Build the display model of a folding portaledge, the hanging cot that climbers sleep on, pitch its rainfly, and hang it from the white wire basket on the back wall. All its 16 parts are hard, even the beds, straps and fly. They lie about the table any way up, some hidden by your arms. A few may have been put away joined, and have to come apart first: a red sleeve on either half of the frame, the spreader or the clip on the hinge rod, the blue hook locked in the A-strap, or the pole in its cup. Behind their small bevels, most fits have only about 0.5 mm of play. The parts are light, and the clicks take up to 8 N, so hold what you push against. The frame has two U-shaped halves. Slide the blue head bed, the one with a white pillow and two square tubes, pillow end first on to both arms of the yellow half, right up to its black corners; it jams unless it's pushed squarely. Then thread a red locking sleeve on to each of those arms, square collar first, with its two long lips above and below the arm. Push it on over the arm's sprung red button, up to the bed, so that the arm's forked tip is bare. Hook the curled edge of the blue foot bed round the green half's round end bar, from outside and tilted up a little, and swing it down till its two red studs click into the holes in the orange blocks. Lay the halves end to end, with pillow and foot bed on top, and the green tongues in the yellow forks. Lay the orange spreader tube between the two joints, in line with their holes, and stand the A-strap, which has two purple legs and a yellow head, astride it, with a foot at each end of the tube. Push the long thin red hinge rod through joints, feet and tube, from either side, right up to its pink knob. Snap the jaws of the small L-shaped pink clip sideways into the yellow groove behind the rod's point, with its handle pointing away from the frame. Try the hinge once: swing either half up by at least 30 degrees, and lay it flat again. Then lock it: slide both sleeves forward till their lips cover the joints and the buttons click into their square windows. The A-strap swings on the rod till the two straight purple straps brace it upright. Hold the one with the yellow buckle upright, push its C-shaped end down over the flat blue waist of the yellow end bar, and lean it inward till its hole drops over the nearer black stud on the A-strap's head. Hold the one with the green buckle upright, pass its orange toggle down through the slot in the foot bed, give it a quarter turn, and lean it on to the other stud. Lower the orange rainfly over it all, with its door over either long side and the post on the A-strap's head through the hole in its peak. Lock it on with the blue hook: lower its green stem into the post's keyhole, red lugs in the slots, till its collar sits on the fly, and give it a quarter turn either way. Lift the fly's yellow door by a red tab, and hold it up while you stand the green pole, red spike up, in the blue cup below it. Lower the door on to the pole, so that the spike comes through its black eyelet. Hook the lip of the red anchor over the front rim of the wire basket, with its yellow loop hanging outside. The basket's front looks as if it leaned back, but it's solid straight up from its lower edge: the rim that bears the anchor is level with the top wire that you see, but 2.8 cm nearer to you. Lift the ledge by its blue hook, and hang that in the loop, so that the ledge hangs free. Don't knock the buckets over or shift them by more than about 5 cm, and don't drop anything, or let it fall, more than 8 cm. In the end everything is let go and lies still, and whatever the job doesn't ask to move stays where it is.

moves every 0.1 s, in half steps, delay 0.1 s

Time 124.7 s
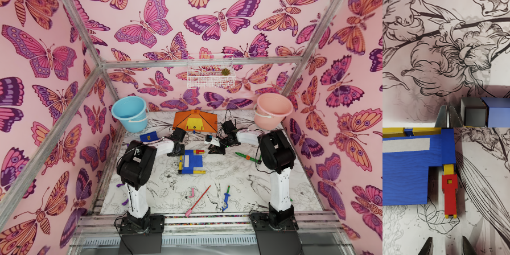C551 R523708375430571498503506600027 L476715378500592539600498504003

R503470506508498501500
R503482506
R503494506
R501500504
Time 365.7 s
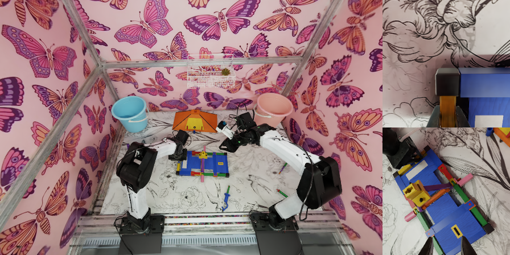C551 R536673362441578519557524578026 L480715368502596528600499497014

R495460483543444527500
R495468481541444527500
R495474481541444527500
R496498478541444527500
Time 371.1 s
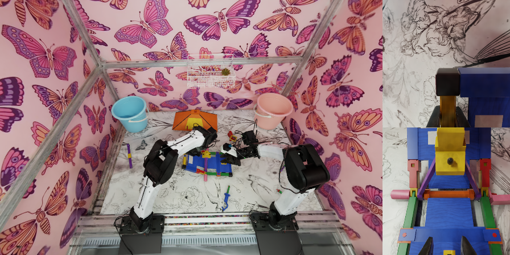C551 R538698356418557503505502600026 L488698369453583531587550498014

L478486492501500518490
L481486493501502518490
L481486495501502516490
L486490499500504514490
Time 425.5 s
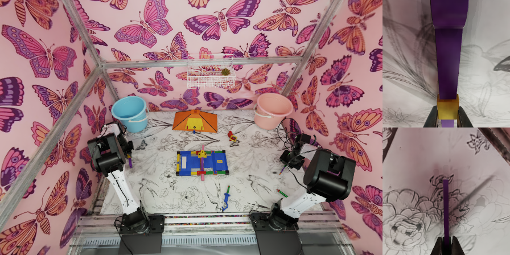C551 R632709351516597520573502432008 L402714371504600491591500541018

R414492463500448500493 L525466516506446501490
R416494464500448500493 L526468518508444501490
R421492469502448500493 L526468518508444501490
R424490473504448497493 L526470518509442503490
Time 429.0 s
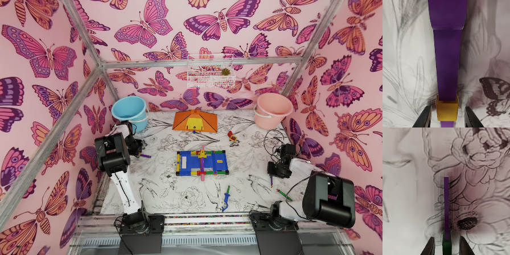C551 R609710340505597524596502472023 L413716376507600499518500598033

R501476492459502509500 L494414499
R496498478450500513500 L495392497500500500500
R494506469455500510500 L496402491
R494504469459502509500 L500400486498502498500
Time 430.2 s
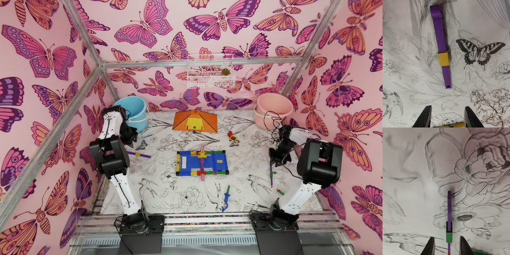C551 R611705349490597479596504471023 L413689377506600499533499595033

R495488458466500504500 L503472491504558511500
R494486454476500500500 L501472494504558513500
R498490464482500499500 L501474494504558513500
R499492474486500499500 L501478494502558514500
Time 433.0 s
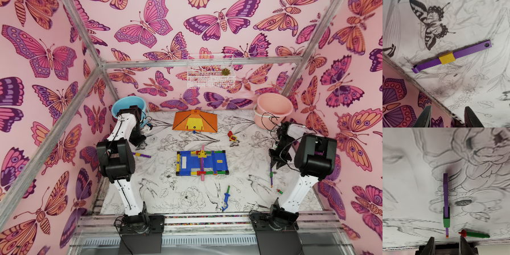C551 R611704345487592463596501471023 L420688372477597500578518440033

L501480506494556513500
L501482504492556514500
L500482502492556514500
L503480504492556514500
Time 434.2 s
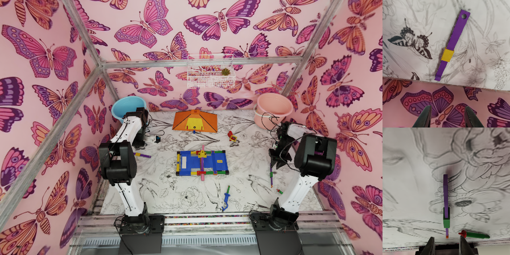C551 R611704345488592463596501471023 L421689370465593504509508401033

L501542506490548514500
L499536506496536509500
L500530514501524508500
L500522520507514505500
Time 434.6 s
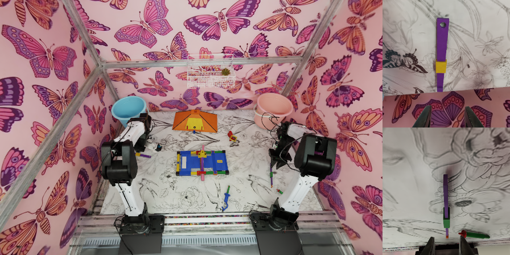C551 R611704345488592463596501471023 L421697368462592504488499401033

L501526518507508503500
L500528512505504503500
L502526510
L501528508
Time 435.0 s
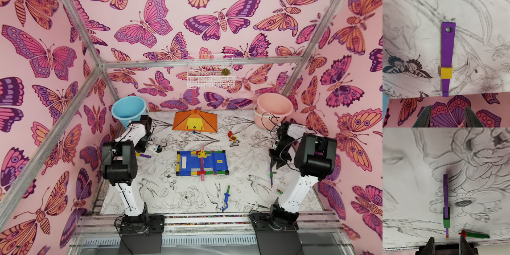C551 R611704345488592463596501471023 L420700370461592508485502401033

L501528506
L501526506
L501524504
L502524502
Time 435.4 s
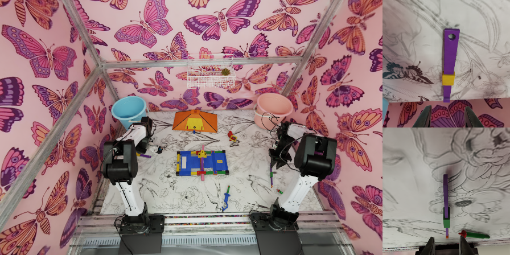C551 R611704345488592463596501471023 L420704370461592508485503401033

L502520502
L502514502
L502510502
L500508500
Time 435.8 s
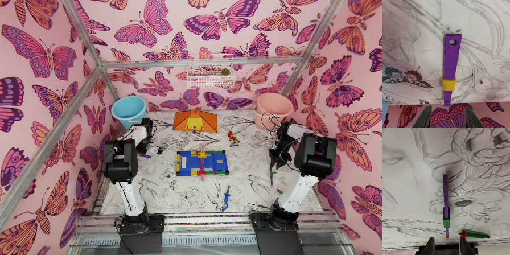C551 R611704345488592463596501471023 L420705371461592509485503401033

L502508500
L502508498
L502506498
L500504498
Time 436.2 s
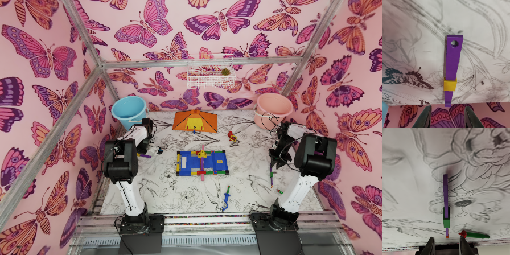C551 R611704345488592463596501471023 L421706371460591509485503401033

hold
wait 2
R499516494500500500508 L490516502500502500508
R496528489500500500508 L482528501500504500508
R496534487502500500505 L476536502500504500505
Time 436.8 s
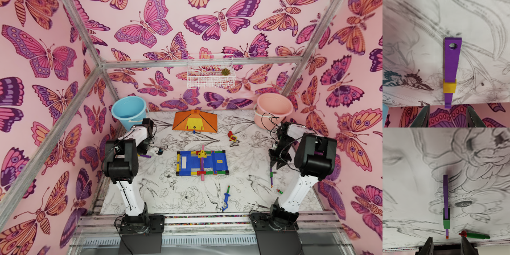C551 R610705344487592463596501471028 L421707371460591509483502401038

R497530494 L476530504
R500526500506500499500 L477522510
R501522504506500497500 L482516511
R500520502 L485516509
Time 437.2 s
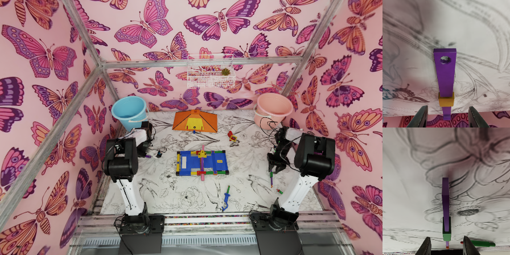C551 R609710341487591462596501471031 L418712370460591508481501402041

R500518502 L487516506
R500518500 L485516505
R500518500 L487516504
R500514502 L488514502
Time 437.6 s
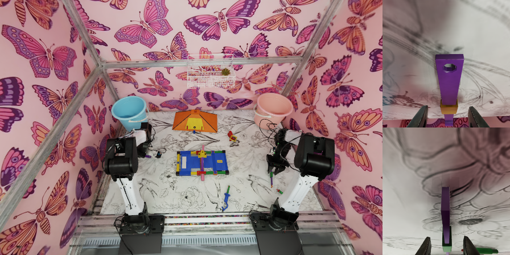C551 R609713340487592462596501471031 L417715371460591509481501402041

R501510504 L490508502
R501504506 L492504503
R501502504 L492500503
L494500501
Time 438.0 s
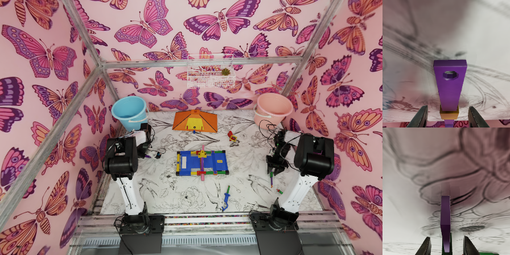C551 R609714340488592463596501471031 L416716371459591509480501402041

L494500501
L494500501
L496500501
hold
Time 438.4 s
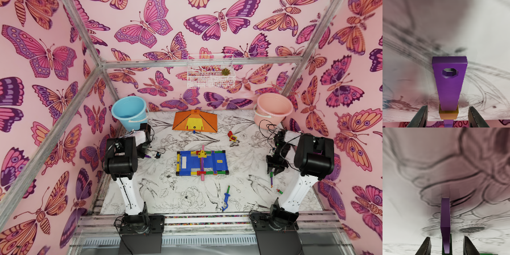C551 R609714341488592463596501471031 L415716371459591509481501402041

hold
hold
hold
R500500500500498500470 L500500502500500500467
R500500500500498500470 L500498502500500500467
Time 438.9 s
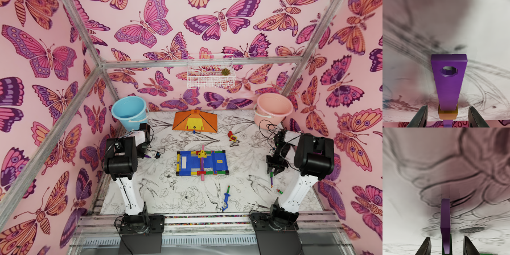C551 R609714341488592463596501471022 L415716371460591509481502402033

R500500500500500500488 L500498502500500500483
R500500500500500500493 L500498502500500500490
R500500500500500500493 L500498502500500500490
R500500500500500500493 L500498502500500500490
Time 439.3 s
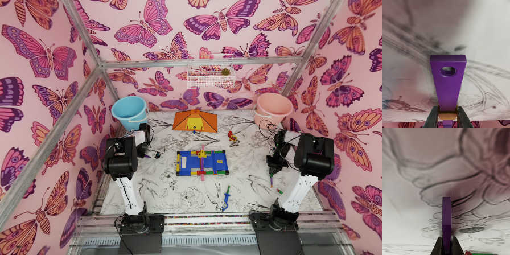C551 R609714341488592463596501471008 L415716371460591509481502402018

hold
hold
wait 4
R500476500 L502476498
R500450500502500502493 L504452497
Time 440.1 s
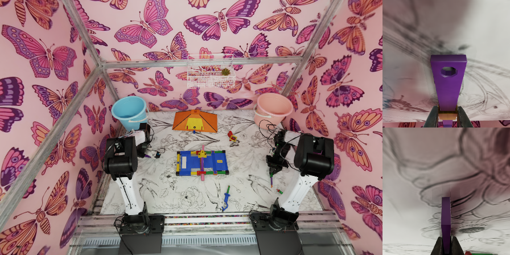C551 R609714341488592463596501471008 L415716371460591509481501402018

R494430501505498503493 L509432494501498494490
R489412504509494504493 L515418493502498487490
R473420507519484513493 L534418488499494474490
R458438503524476520493 L550428483495492462490
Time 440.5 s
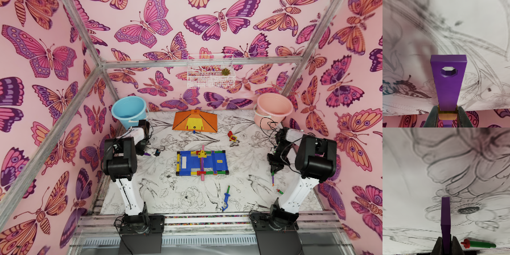C551 R609708341488593465596502472008 L417709372463593508481501402018

R445454502529470525493 L563442475492490455490
R439466499530466529493 L569450465489488449490
R438470505534464531493 L573450463489488447490
R440472515540464531493 L573446465488488445490
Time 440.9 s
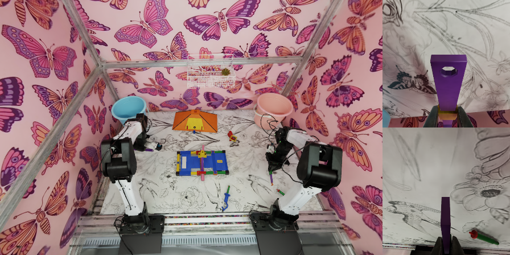C551 R602702340484595473598513487009 L424701371482598503485501401018

R440474519542464531493 L574442469488488445490
R441472521542464531493 L576442468488488443490
R439472523544464531493 L578446468488488443490
R437472523544464533493 L579452466486488444490
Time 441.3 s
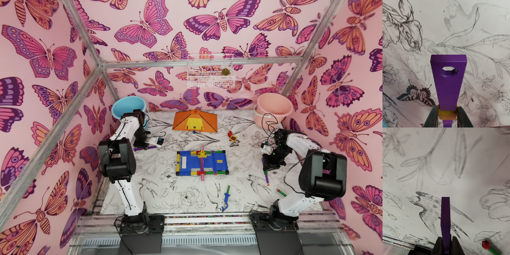C551 R594699340475596484596526507009 L434694369506600499489500401018

R437470523544464533493 L581458467485488442490
R436468526546464532493 L582460469485488442490
R436468526546464532493 L580464471485488442490
R435466524547464534493 L581466473485488442490
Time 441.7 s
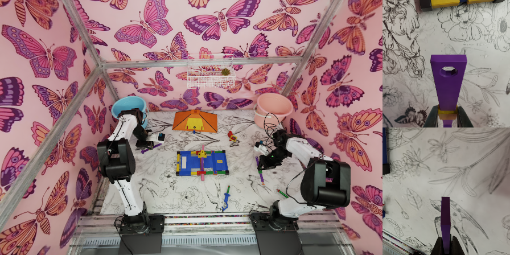C551 R586697340464593495589536527009 L444688366531595495493497400018

R435466524547464534493 L581468477485488442490
R435464524547464534493 L582470479485486440490
R433462524547462534493 L581476477483488440490
R433460524549462534493 L585482475481488438490
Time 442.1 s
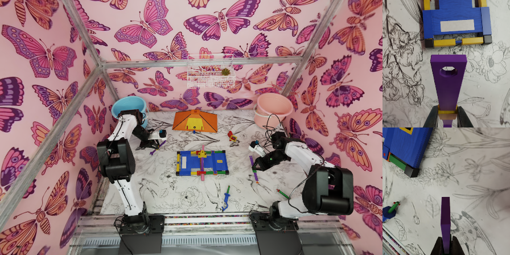C551 R577694341452588503578541547009 L453683365553585493496495400018

R433460522549462534493 L583484473481488438490
R433458520549464536493 L583484475481488438490
R433456522549464536493 L582480481485488438490
R433456522549464536493 L581480488487488439490
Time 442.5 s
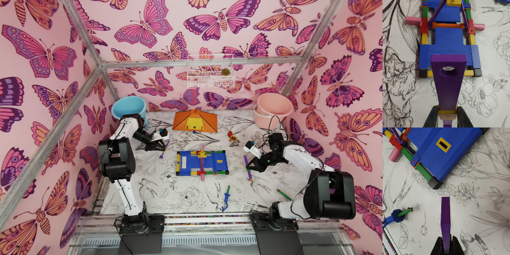C551 R569692341441580507563541566009 L462682361573568490499487401018

R433454522549464536493 L581484488489488439490
R434454520549464536493 L579486490489490439490
R434452518549464538493 L560508495492490453490
R434450518549462538493 L541526501496492466490
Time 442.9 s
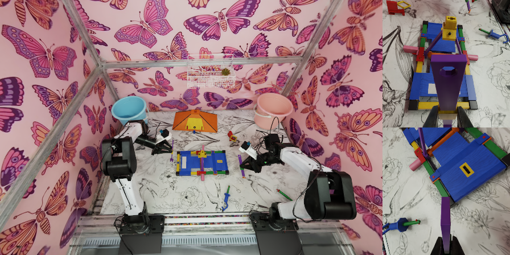C551 R560690342429570508545536582009 L472682359588547490499481402018

R434450516549462538493 L523522504498494478490
R434450516549462538493 L517508503499496484490
R439456513545466537493 L514494501500498488490
R445460512539468534493 L512490498500498490490
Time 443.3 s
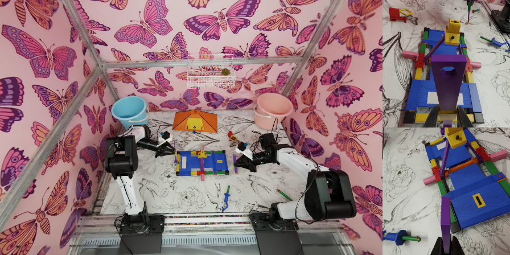C551 R552686343420559507525524594009 L475686360591540492500480402018

R455462510534474531493 L511492496498498490490
R468466512527480526493 L511492496498498490490
R472466511527484524493 L511494494497498492490
R473468509522484522493 L507496495
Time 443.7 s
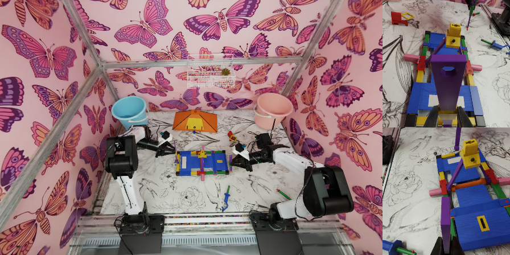C551 R547684343414551503513515598009 L475685360592537492500481402018

R473468507522484522493 L504496497
R472470505520484521493 L500496500
R473468507522484520493
R475468507520486521493
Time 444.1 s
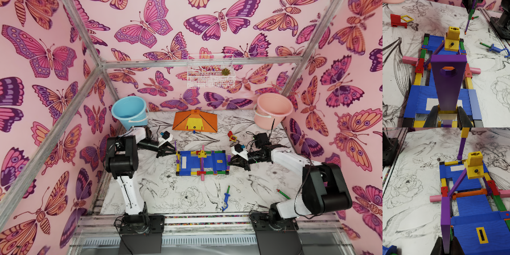C551 R544683343411546501506510599009 L476685359593536492500479402018

R481470507517490517493
R487472506515492516493
R491474506511494514493
R492476503510494512493
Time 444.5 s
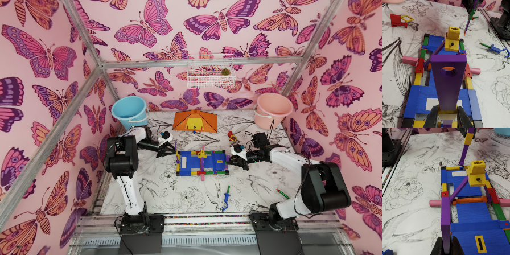C551 R542683344410544500503506600009 L476685359593536492500479402018

R492476503508496513493
R492476503508496511493
R494480503506496509493
R496484503505498507493
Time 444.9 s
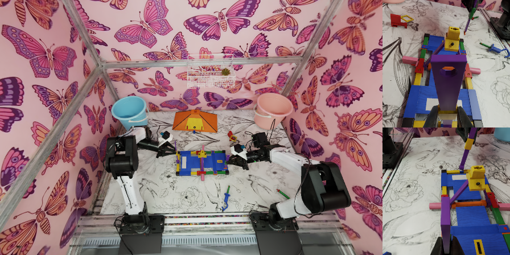C551 R541681344409541500501504600009 L476685359593536492500479402018

R499488504505498503493
R499492504
R501494504
R501496504
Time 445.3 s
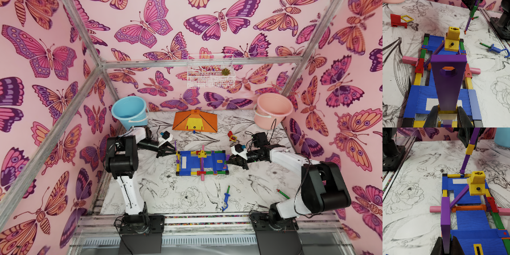C551 R541680343408539499500502600009 L476685359593536492500479402018

R501496504
hold
hold
hold
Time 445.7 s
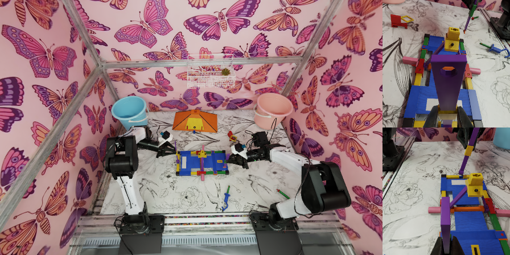C551 R541679344408539499500501600009 L476685359593536493500479402018

hold
L500506500
L502512500503498504490
L502514502
L502514502
L501508508
